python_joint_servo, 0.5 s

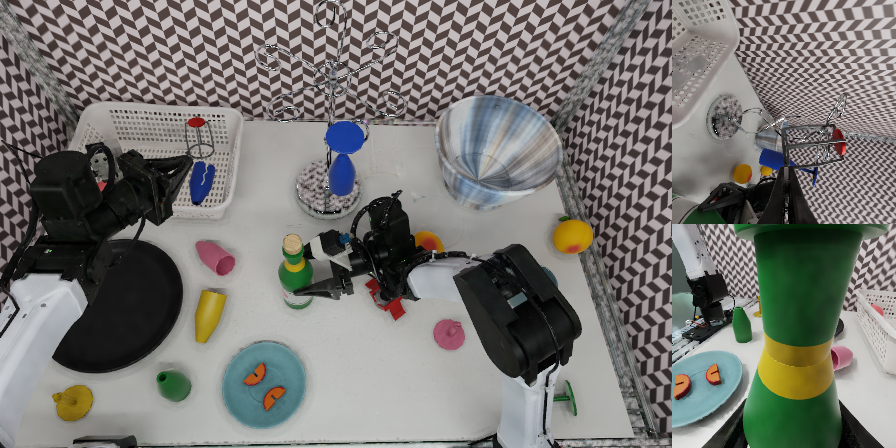R joints 28 119 58 35 -72 -27, 306 41 104, -20 97 -14, 98 20 4, 60. L joints -1 77 57 4 32 -80, 418 212 275, 80 -54 -25, 21 -15 97, 3. Camera -12 4 851, 49 -4 -87, -2 -100 3
right.servo_j([0.487, 2.069, 1.015, 0.612, -1.251, -0.480])
right.gripper.move(0.060)
left.servo_j([-0.010, 1.344, 0.992, 0.062, 0.566, -1.398])
left.gripper.move(0.003)

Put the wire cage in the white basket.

right.gripper.move(0.020)
left.servo_j([0.047, 1.542, 1.121, -0.025, 0.403, -1.339])
left.gripper.move(0.000)
